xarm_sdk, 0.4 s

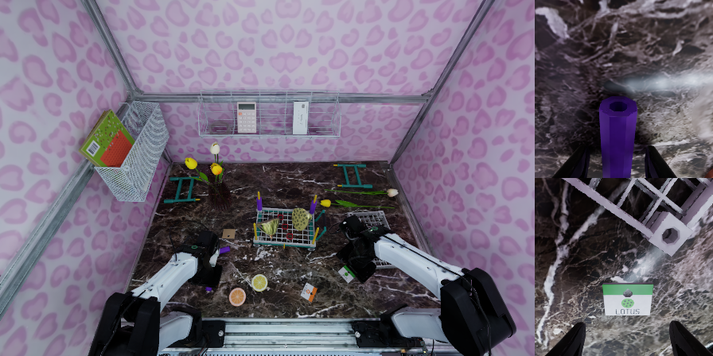R 187 -224 52, -1 0 -100, -81 -59 0, 67. L 157 273 15, 0 0 -100, -14 -99 0, 44. Camera -81 59 886, 63 1 -77, 0 -100 -1
right.set_servo_cartesian([187.3, -223.7, 51.5, 179.7, 0.2, -53.9])
right.set_gripper_position(613)
left.set_servo_cartesian([157.1, 273.3, 14.7, -179.9, 0.1, -8.1])
left.set_gripper_position(403)

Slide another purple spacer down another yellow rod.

right.set_servo_cartesian([188.3, -222.8, 52.6, 180.2, 0.2, -53.5])
right.set_gripper_position(621)
left.set_servo_cartesian([157.1, 273.3, 14.7, -179.9, 0.0, -8.1])
left.set_gripper_position(0)
